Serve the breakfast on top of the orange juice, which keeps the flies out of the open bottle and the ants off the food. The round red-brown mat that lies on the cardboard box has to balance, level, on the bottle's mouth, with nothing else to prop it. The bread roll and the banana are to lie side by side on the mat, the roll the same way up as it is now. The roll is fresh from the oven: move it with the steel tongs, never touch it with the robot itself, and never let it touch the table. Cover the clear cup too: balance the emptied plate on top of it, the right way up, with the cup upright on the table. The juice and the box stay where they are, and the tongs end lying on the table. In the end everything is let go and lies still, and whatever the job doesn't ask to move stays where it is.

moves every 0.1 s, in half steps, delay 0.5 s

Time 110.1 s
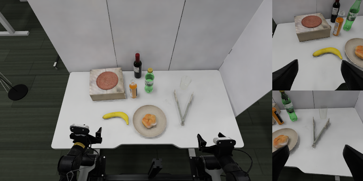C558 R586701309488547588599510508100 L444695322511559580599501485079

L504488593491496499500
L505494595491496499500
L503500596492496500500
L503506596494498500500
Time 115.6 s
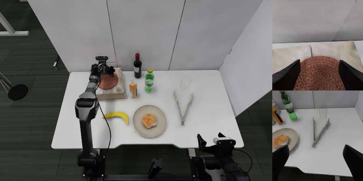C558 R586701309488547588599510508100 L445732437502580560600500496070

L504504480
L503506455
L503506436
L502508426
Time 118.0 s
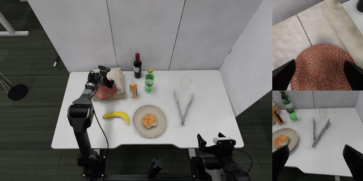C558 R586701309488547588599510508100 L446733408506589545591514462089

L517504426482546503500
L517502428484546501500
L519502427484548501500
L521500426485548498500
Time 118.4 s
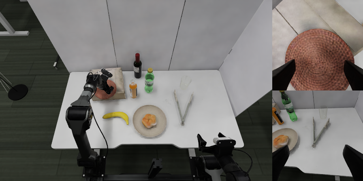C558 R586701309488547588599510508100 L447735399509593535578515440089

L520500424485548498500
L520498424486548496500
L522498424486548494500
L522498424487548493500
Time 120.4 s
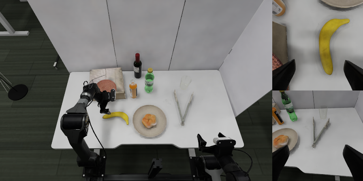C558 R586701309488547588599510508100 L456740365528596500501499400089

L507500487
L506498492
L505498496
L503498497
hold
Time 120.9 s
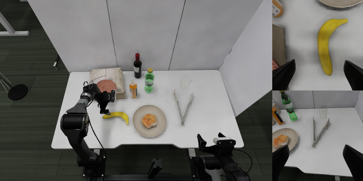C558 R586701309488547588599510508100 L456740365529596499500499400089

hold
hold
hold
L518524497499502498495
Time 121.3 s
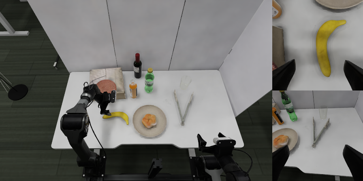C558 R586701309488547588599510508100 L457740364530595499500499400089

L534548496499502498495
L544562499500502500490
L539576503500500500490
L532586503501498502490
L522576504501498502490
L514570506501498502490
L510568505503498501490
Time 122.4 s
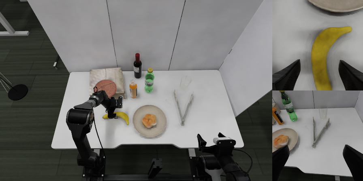C558 R586701309488547588599510508100 L466756362530595498498498400067

L497510503500498500490
L496510501501500502490
L496510501499500503490
L496506501498500501490
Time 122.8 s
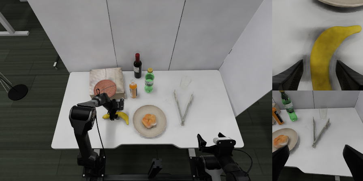C558 R586701309488547588599510508100 L467761362530595498498499400055

L498504501500500500490
L499500503500500500490
L499500503500500500490
L499500503500500500490
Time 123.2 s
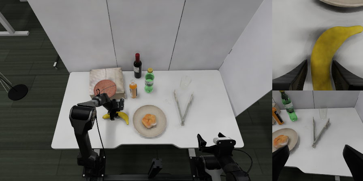C558 R586701309488547588599510508100 L467762363530595499499499400040

L501500502500500500495
L501500502500500500495
L500500500500500500495
L500500500500500500505
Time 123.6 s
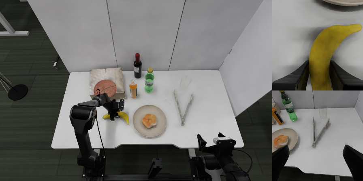C558 R586701309488547588599510508100 L467762362530595498499498400034

L501500502
hold
L494470502500498500500
L489440504500496500500
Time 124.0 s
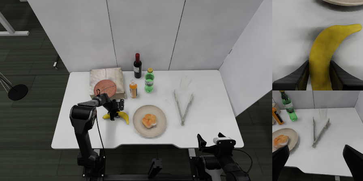C558 R586701309488547588599510508100 L467762362530595498499498400034

L488442502
L483432514502484499500
L477426522502474499500
L476428524502472499500
L472430530502466499500
L469432535499460498500
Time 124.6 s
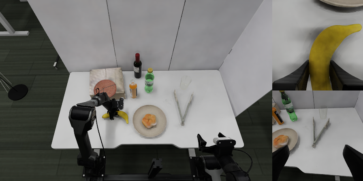C558 R586701309488547588599510508100 L466757363530595498499498400034

R515498527490510503500 L466436538499456498500
R529498552481520506500 L466438540499456498500
R529494554483520505500 L475452529502466499500
R530492564486520502500 L477458528502470499500
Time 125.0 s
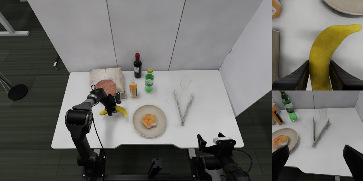C558 R586701309488547588599510508100 L462748368530595503514499401034

R528492575485520500500 L476460531502470499500
R528494583485522500500 L473458534502468499500
R521500588487520498500 L471462536500468500500
R513504590489518497500 L471468536500468500500
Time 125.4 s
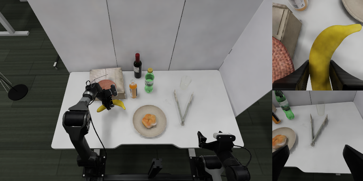C558 R589702314493555583599513499100 L457740375529595510537498407034

R508508592490516495500 L470474539498468501500
R506502565496512495500 L479482526498478501500
R497508564496508495500 L477484526498478501500
R490516570496506495500 L476486531497474499500
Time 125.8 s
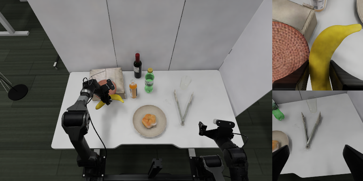C558 R592703326501565576598513488100 L453735381527595516552500415034

R485524580494504495500 L470484539499470498500
R487514560 L477488526500478500500
R482520558499500496500 L477490526500478500500
R475528562496498495500 L476490531498474501500
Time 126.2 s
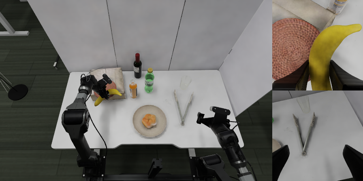C558 R593706337509570571597509479100 L449732387524595519564500423034

R470538570494498495500 L470490539498470501500
R477524553 L477490528500476500500
R473530548497498499500 L477494528500476500500
R467538548497496497500 L476494531500474500500
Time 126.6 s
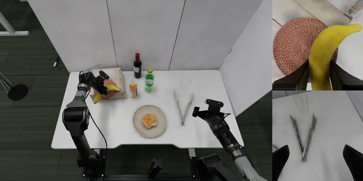C558 R591711347512573567597506477100 L445731392521595522574499432034

R462546552495494497500 L471494536498472501500
R469534541497494499500 L477494528498478501500
R473530534497494499500 L480494523500480500500
R473528527 L483494518500482500500
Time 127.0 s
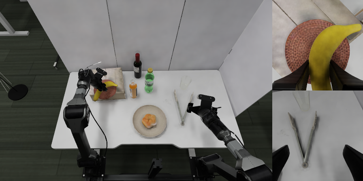C558 R587719355513577563597502477100 L442731398518595524582499443034

R474526525498496501500 L483494518501482502500
R478522524 L484492516501484502500
R483516520500496500500 L487492512501488502500
R484514517 L491492511500490500500
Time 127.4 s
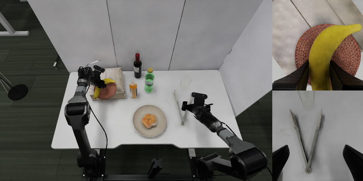C558 R583727361513579560598500479100 L438732403514596525589499454034

R486510515500496500500 L490492509500492500500
R486510515 L490492507500492500500
R486508515 L490492507500492500500
R486510515500496500500 L490490507501492502500
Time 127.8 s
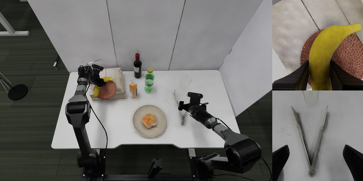C558 R580732364512580558598499480100 L436733406511596526592499462034

R490504514 L493490504503494501500
R493500511 L494490502
R494498508 L496490501
R496496508 L496490501
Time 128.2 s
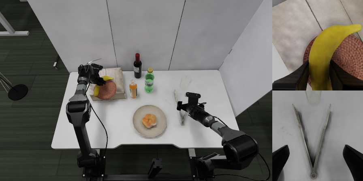C558 R578734365512581557598499481100 L435733408511596526594499465034

R496496508 L498490501
R496498508 L498490501
R497498505 L498490501
R497498505 L498492501
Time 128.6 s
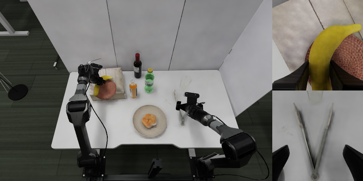C558 R577735366511581557598500482100 L435733408510596526594499467034

L498492501
L498494501
L499496503
hold
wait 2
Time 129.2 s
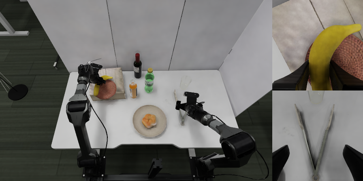C558 R577735367511581558598500482100 L434733408510596526595499467034

R501526516494500500500 L501510502500502500500
R502550533486500502500 L501522502499506498500
R502560539484500503500 L501530502497508499500
R504566541484500503500 L500534500497506499500
R504570541482502503500 L504536499
R504562539485502505500 L506534498
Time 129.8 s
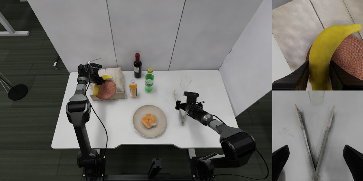C558 R576736367511581557599499483100 L434732408509596527595500468034

R505558528489502504500 L506526500
R505556517495502504500 L506520500
R506556513 L506518498497502497522
R505556511 L506516498497502497522
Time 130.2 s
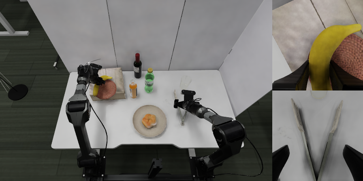C558 R576747374510587549599498485100 L433735409509596527594501466034

R506538506 L506516498497502497513
R506520500 L506514498
R507506496498502501494 L500480492501504502500
R509504495498504501494 L496446487504506505500
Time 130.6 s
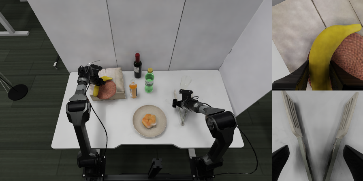C558 R576757378508589544599498485100 L433736409509596528594501466043

R506504494498504501488 L495438485504506505500
R506504494498504501488 L493444479512514513494
R506504494498502501489 L492458475519522521494
R505472494498502501493 L491472471525530526489
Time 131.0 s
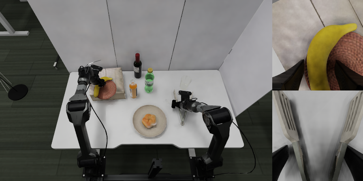C558 R576762380508589545599499485097 L434738409511596527594499465055

R502442493 L492480473528532529492
R500446494 L497484484521524521500
R485442479499494498500 L498484488521520519500
R468442466500486500500 L500486487521520519500
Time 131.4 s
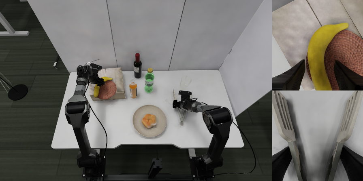C558 R577762380508589545599499484083 L433730405508595530591505459050

R457438455500480500500 L501486483521522521500
R449454443497474499500 L500486481521522521500
R444468436497474499500 L500484481523522520500
R443476432497472499500 L500484481523522520500
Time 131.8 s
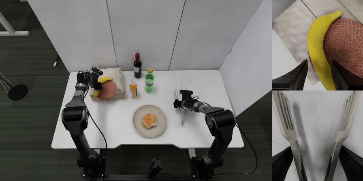C558 R577756377508590543599499483081 L432730401503592540583520448043

R460482452497482499500 L503484489517516516500
R458484452497482499500 L503484489517516516500
R452484446498478501500 L504486486520518517500
R444484436498474501500 L505486482522520518500
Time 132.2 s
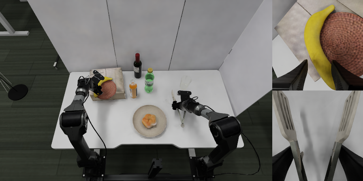C558 R569748369502590543600499496081 L432730397499587549575533442043

R458486454500480500500 L505486488517516516500
R458486454497480499500 L505486490517516516500
R452484448497478499500 L505486488520516517500
R442482436497474499500 L505488484523520520500
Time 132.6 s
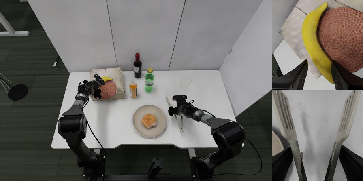C558 R562747360498591541600499507081 L432730394497583556566544439043

R458486452498482501500 L505488490517516514500
R458486452499480498500 L506488492517516516500
R452486448497478499500 L508488491519516515500
R442484436497474499500 L509490489524516516500
